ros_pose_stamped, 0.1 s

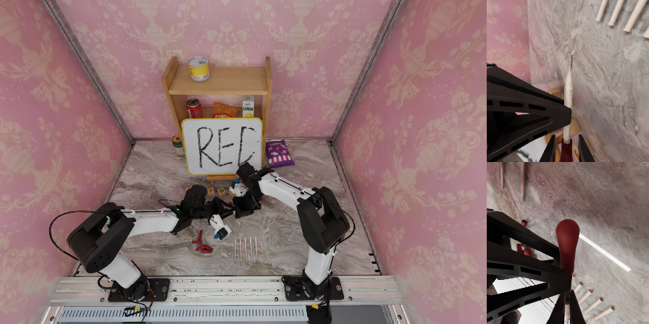R 241 -39 85, -19 45 -87, 37 -79 -49, 5. L 266 -14 82, 27 -82 -51, -22 46 -86, 22. Camera -122 -64 874, 63 0 -78, -1 -100 -1
right_pose: {position: {x: 0.2406, y: -0.0389, z: 0.0846}, orientation: {x: -0.944, y: -0.209, z: 0.046, w: 0.250}}
right_gripper: {position: 0.0050}
left_pose: {position: {x: 0.2659, y: -0.0136, z: 0.0819}, orientation: {x: -0.164, y: 0.853, z: -0.491, w: 0.061}}
left_gripper: {position: 0.0220}

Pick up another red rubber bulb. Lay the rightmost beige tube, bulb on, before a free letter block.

right_pose: {position: {x: 0.2366, y: -0.0410, z: 0.0836}, orientation: {x: -0.944, y: -0.207, z: 0.054, w: 0.251}}
right_gripper: {position: 0.0000}
left_pose: {position: {x: 0.2557, y: 0.0216, z: 0.0971}, orientation: {x: -0.220, y: 0.850, z: -0.475, w: 0.059}}
left_gripper: {position: 0.0222}
